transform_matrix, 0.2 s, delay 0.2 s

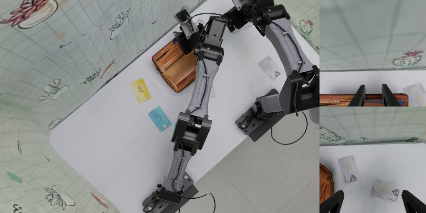R 343 -363 129, 50 -2 -87, -4 -100 0, 92. L 414 -176 109, 76 6 -65, 0 -100 -10, 27. Camera 173 115 1280, 7 -5 -100, -65 -76 0
right matrix: 0.867 -0.037 0.497 0.343 -0.033 -0.999 -0.018 -0.363 0.498 0.000 -0.867 0.129; gripper: 0.092
left matrix: 0.656 -0.004 0.755 0.414 -0.077 -0.995 0.061 -0.176 0.751 -0.099 -0.653 0.109; gripper: 0.027

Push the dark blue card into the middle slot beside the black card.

right matrix: 0.867 -0.037 0.497 0.343 -0.033 -0.999 -0.018 -0.363 0.497 -0.001 -0.868 0.129
left matrix: 0.656 -0.005 0.755 0.411 -0.079 -0.995 0.062 -0.175 0.751 -0.100 -0.653 0.102; gripper: 0.026
